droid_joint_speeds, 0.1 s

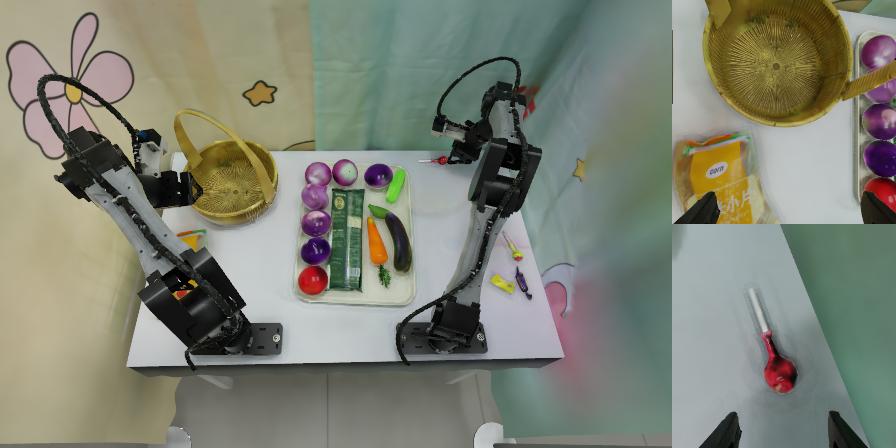R joints -18 141 126 -65 -20 -85, 508 -330 57, 24 27 -93, 92 -38 12, 54. L joints 41 74 77 -78 30 34, 240 330 245, 50 -23 -84, -1 -97 25, 85. Camera -199 30 902, 49 -2 -87, -1 -100 2

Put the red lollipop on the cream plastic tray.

[0.20, -0.10, -0.43, 0.45, 0.40, 0.33, 0.49, 0.00, 0.00, 0.00, 0.00, 0.00, 0.00, 0.10]
